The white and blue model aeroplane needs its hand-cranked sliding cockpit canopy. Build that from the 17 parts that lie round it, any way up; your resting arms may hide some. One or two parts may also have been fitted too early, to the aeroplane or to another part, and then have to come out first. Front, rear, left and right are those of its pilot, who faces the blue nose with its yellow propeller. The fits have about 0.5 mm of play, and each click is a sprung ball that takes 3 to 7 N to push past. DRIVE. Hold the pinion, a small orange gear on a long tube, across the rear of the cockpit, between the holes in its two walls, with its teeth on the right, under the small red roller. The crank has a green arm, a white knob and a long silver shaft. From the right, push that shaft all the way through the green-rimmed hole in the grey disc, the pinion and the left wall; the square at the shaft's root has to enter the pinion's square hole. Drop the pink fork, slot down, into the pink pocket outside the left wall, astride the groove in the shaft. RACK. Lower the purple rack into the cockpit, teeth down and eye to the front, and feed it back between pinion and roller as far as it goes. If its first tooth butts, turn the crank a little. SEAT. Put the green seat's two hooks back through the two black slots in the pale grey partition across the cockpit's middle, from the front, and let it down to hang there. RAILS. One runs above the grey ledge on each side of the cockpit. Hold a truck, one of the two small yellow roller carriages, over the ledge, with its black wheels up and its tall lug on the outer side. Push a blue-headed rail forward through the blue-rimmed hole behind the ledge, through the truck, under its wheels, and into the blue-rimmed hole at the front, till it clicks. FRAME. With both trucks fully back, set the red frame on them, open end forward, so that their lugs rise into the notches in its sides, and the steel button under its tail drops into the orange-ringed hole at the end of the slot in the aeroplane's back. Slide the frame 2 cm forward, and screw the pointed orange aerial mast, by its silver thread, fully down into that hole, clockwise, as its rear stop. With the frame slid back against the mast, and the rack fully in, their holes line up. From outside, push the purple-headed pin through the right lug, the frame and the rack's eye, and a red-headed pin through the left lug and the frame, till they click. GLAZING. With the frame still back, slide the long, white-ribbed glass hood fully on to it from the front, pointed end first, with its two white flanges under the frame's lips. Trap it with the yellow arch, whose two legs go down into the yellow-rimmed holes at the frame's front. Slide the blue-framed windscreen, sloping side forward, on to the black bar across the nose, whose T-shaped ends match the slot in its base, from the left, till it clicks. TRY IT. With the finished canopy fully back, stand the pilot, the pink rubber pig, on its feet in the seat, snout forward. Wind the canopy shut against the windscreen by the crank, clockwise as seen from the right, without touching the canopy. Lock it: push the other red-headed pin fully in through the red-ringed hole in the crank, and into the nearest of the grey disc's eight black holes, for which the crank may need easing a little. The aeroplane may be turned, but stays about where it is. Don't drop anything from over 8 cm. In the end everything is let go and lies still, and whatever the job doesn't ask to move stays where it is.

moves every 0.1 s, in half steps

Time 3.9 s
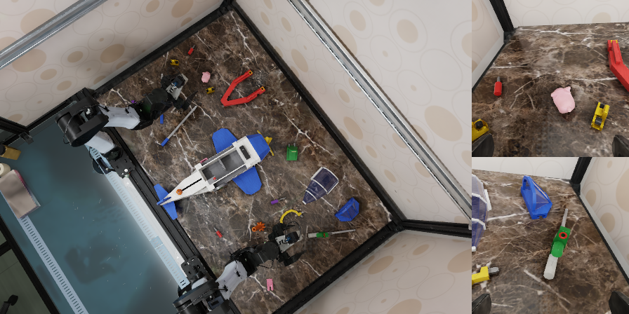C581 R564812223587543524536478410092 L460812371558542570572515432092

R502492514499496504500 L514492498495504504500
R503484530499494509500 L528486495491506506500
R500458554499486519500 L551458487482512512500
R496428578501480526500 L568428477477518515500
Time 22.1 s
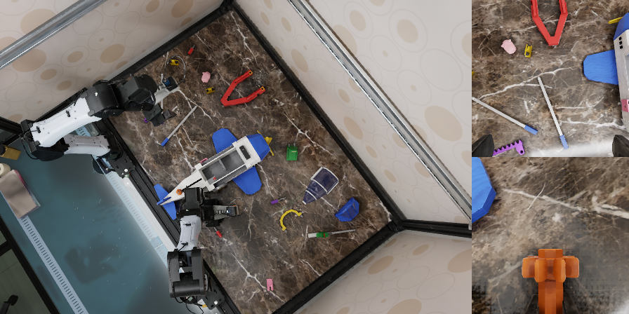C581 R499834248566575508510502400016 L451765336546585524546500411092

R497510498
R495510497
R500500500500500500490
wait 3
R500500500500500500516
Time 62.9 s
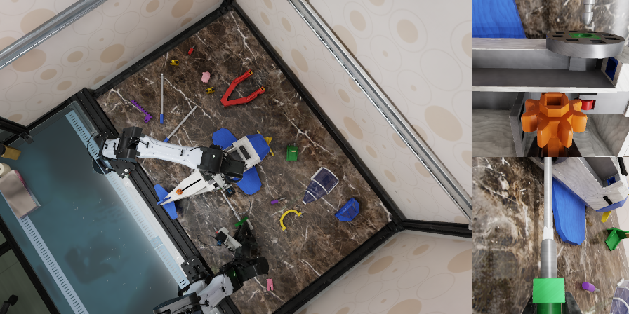C581 R514822236506549587559428537019 L488809287496600506415500448015

L505506493
L505510493
L505514493
L503516492
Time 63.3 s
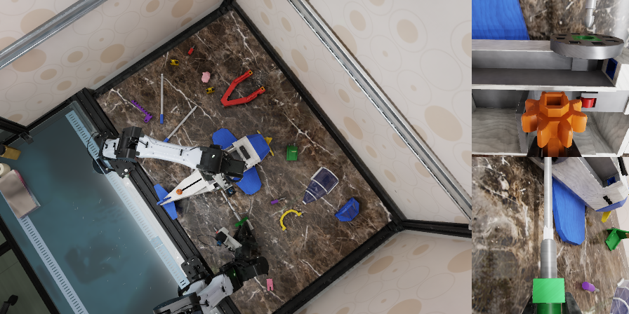C581 R514822236506549587559428537019 L489808287497600506415501448015

L502520494
L499522494
L499522494
L499522494
L499524494
L499524494
L501522496
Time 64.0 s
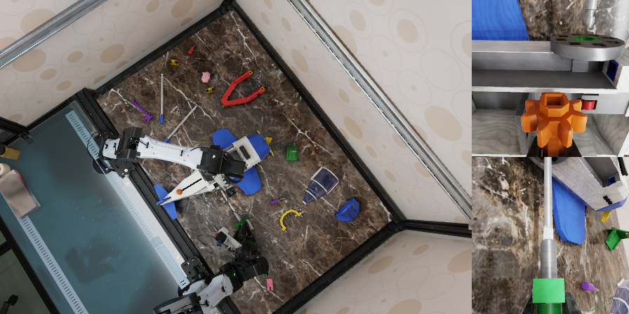C581 R514822236506549587559428537019 L489809287497600506414501448015

L500500500500500500490
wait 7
L499490509500500503490
L498480520501500506490
L499480519
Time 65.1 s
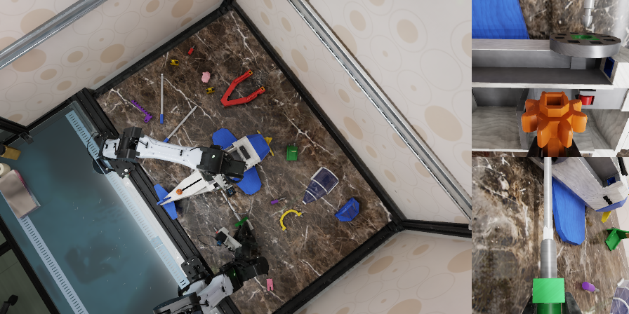C581 R514822236506549587559428537019 L489806287497600506414501448015

L498490513
L493506513501502508490
L493510510501502508490
L497510508
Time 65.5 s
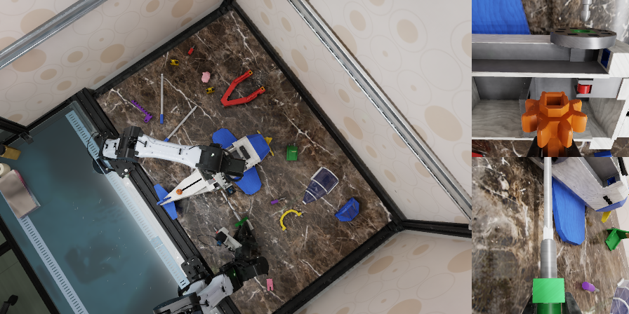C581 R514822236506549587559428537019 L488805288496600506415500448015

L500510507
L503510507
L503510507
L503512507
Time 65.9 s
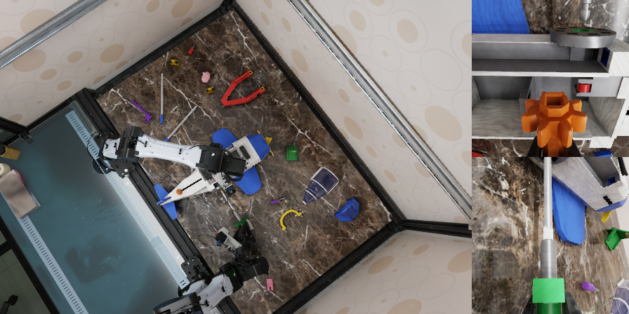C581 R514822236506549587559428537019 L488804288496600506414500448015

L501512506
L501512506
L501512506
L501512506
L501512506
L501510506
L500508503
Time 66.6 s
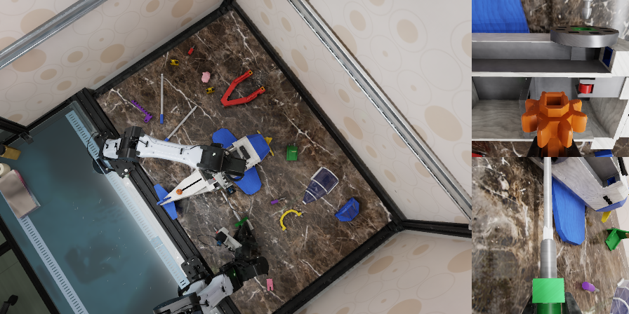C581 R514822236506549587559428537019 L488805288495600507414499449015

L500506503
L500506503
L500504503
L500504503
L500504503
L500504503
L500504503
L500504503
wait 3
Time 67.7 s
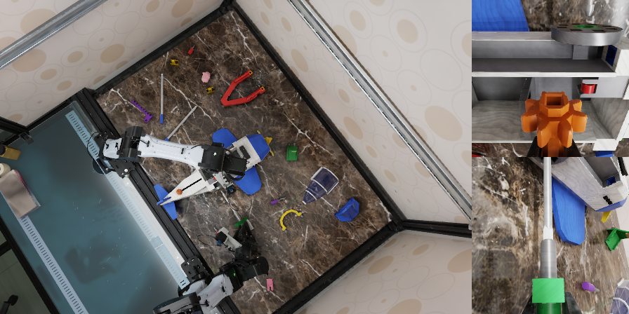C581 R514822236506549587559428537019 L488806289494600507414499449015

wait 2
L498506499
L497512500
L496512499
L497516500
L500516500
L501518498
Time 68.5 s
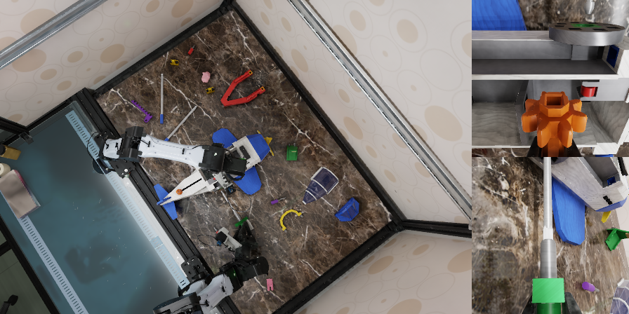C581 R514822236506549587559428537019 L488808289493600507414498449015

L500522500
L500522500
L503520500
L504516501
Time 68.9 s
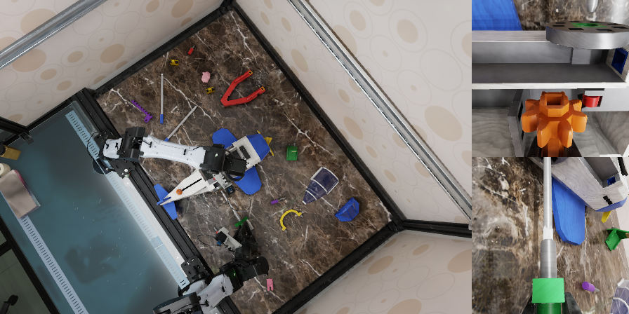C581 R514822236506549587559428537019 L487811289492599507414497449015

L504518501
L500500500500500500490
hold
hold
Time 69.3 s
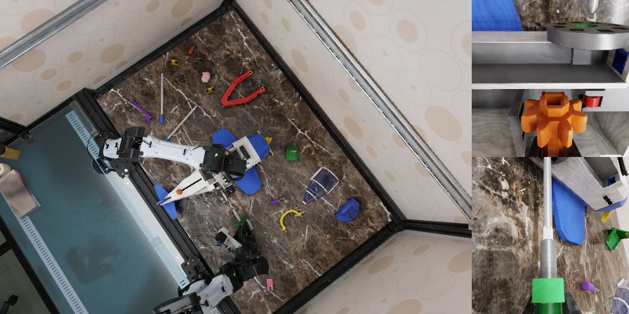C581 R514822236506549587559428537019 L487811289493599507414497449015

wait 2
L501500498
L502502497
L503502495
L502502494
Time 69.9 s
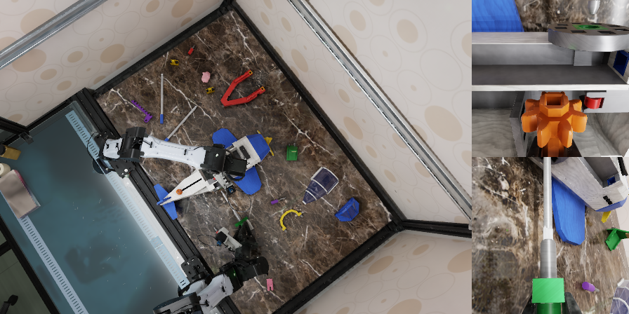C581 R514822236506549587559428537019 L488811289492599507414497449015

L503502492
L504504491
L504504488
L504504488
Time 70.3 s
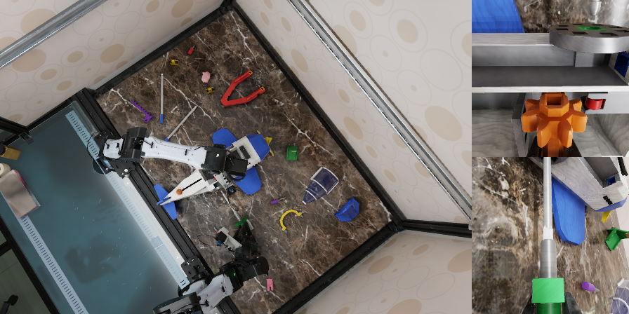C581 R514822236506549587559428537019 L488811289492599507414497449015

L505504486
L507504487
L507504487
L506506485
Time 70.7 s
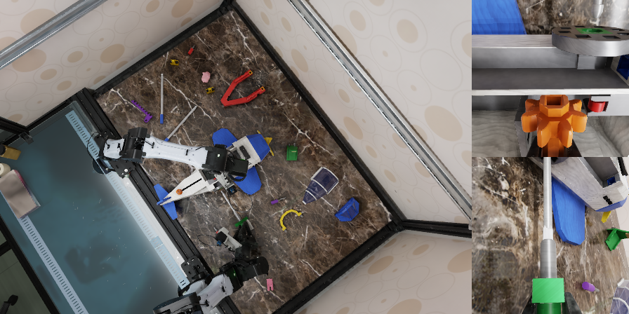C581 R514822236506549587559428537019 L489811289492599507414497449015

L503506485
L502504487
L502502487
L502502487
L502502487
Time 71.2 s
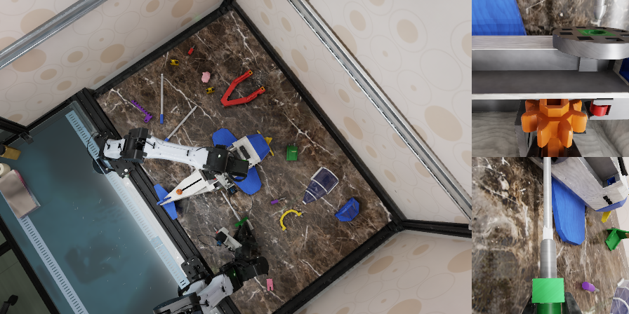C581 R514822236506549587559428537019 L489811289491599508414496448015

L502502487
L502504487
L502504487
L500500500500500500490
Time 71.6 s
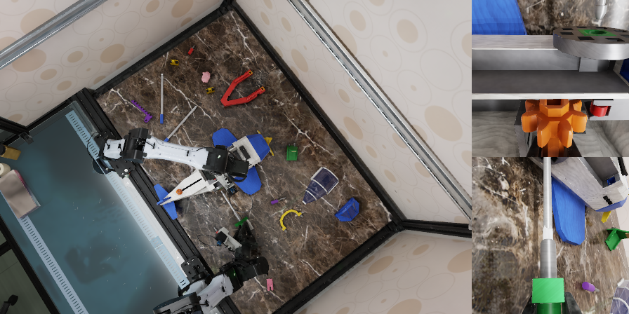C581 R514822236506549587559428537019 L489812289491599508415497448015

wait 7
L500494500498500499490
L498488499495500497490
L498482499495500494490
L498482499495500494490
L498486496493500493490
L500488497490502490490
L500492497486502485490
L501494496483502483490
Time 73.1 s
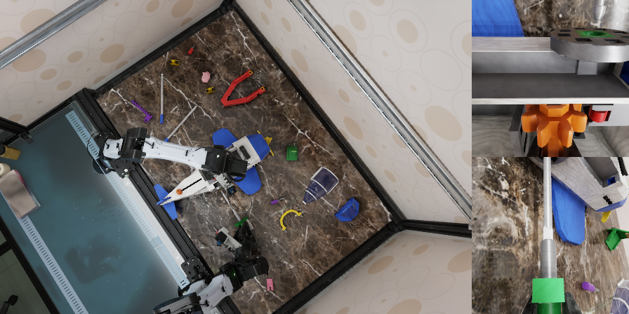C581 R514822236506549587559428537019 L488813288493600506414497449015

L503494495483502483490
L508494499486500485490
L510494500489500485490
L508494499489500485490
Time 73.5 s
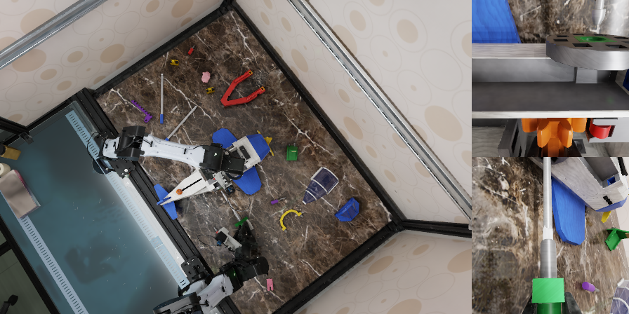C581 R514822236506549587559428537019 L488816288495600502414497448015

L507488500490502486490
L508480496492500487490
L506476495494500488490
L505480493494500488490
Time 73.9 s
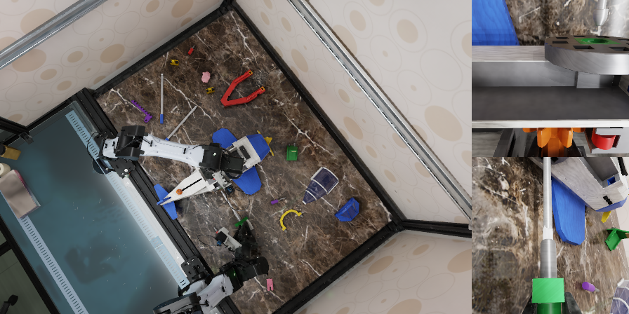C581 R514822236506549587559428537019 L488818288497600500414497449015

L503486492494500488490
L503490492493500490490
L503488492494500491490
L500488493494500491490
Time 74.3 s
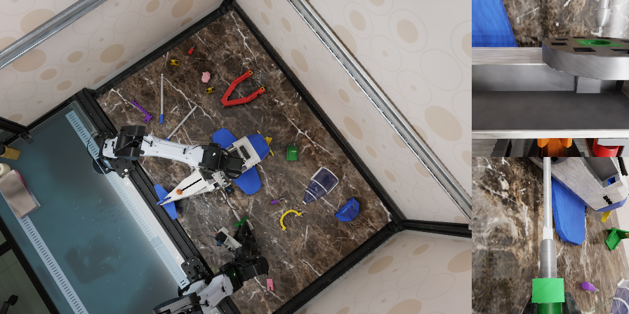C581 R514822236506549587559428537019 L487819288497600500414498449015

L497490490494500491490
L495494489494498491490
L496486492494498491490
L493482490497498490490
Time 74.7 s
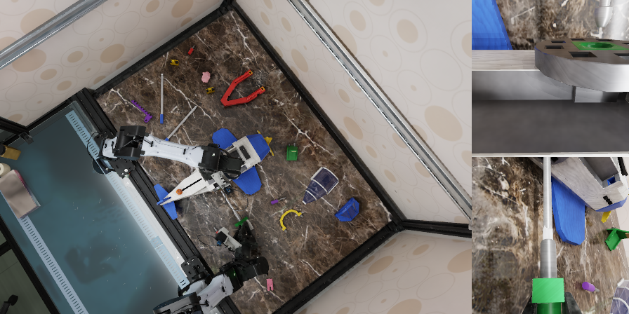C581 R514822236506549587559428537019 L487822287498600499414497449015

L489480487496500492490
L485482487496500492490
L491480489496498492490
L489480487496498492490
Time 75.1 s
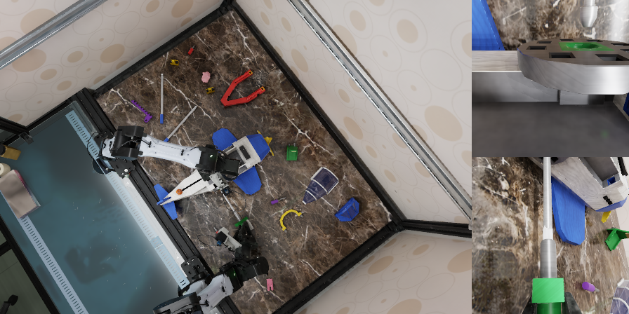C581 R514822236506549587559428537019 L485822286498600499414498449015

L485480487497498493490
L485480487497500493490
L483480486496500495490
L482480484
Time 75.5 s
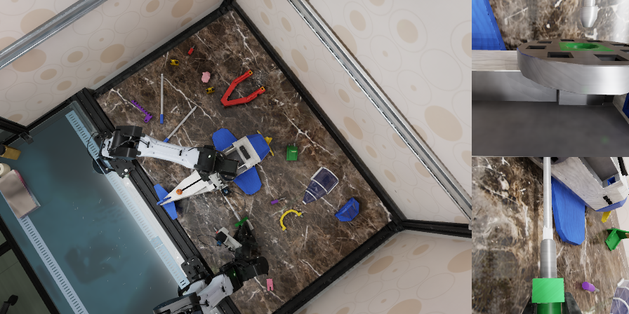C581 R514822236506549587559428537019 L485822286501600500414500448015

L482486487497500500490
L484490488499500502490
L484496491499500504490
L484496491
L484496491
L484496491
L484496491
L484496491
L484496491
L484496491
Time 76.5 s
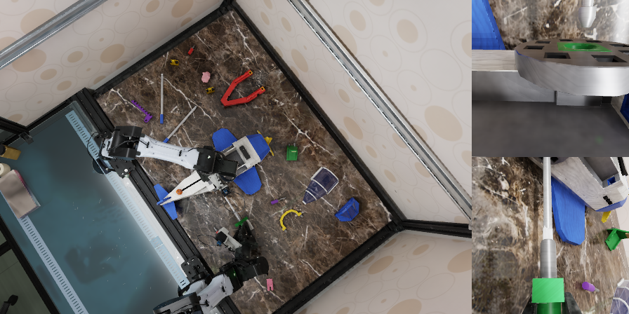C581 R514822236506549587559428537019 L485822286500600500415501448015

L486496492
L490496493
L498496499
L504496501
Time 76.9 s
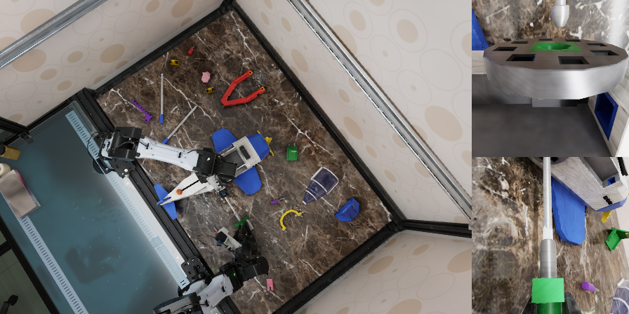C581 R514822236506549587559428537019 L482822285497600500414498449015

L506496502
L506496502
L506496502
L506496502
L506496502
L506496502
L506496502
L504496501
L506496499
L506496499
L507490500
L510486500500500493490
L511482498499500492490
L511480498500500490490
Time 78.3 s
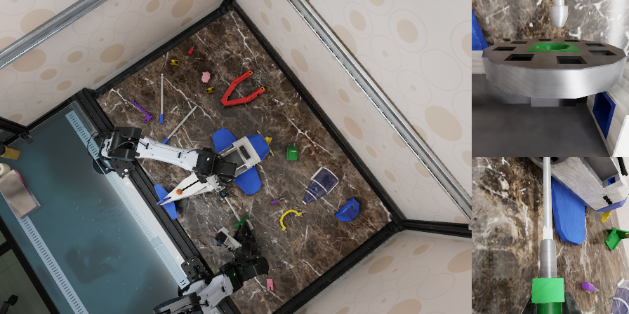C581 R514822236506549587559428537019 L482822285498600500414498449015

L509486501500498493490
L507492500501500496490
L506496502
L506496502
L506496502
L506496502
L506496502
L507496500
L506496502
L506496502
L506496502
L507496500
L506496502
L506496502
L506496502
L507496500
L507496500
L506496502
L506496502
L506496502
L504496501
L504496501
L504496501
L504496501
L504496501
L504496501
L504496501
R497500505502502501490 L504496501
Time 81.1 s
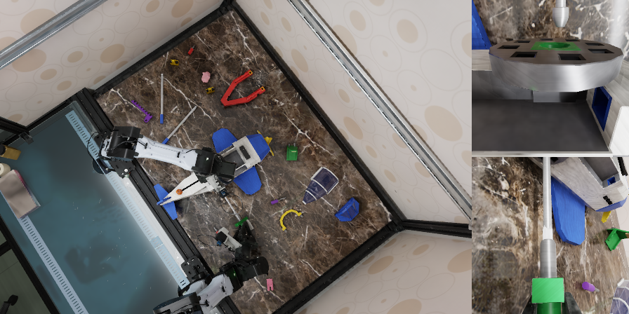C581 R514822236506549587559428537019 L482821285499600500414499448015

R493498510503506502490 L504496501
R491500509503506502490 L504498501
R495500507 L504496501
R506498502 L503498500
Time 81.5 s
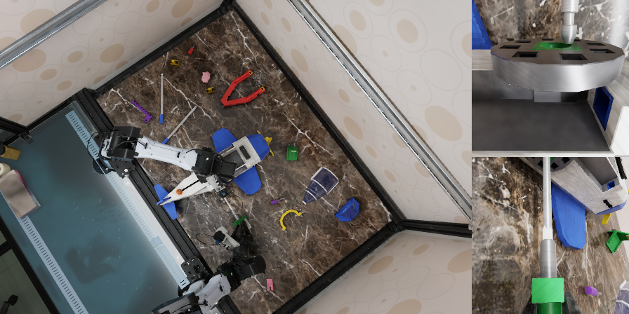C581 R512822237506548588561429535019 L483821285499600500414499448015

R508498503
R504500501
hold
hold
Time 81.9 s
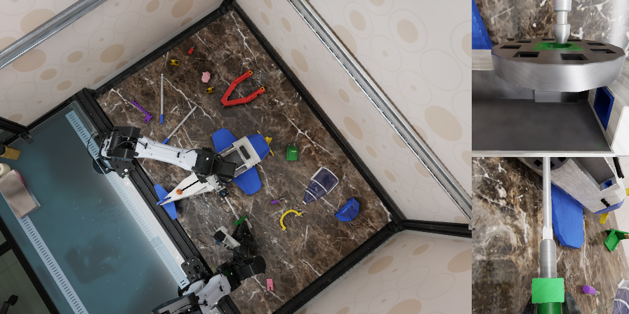C581 R513822237506547588561429534019 L483821285499600500414499448015

R502502504
R501502506498502496490
R499504504497502498490
R499508502
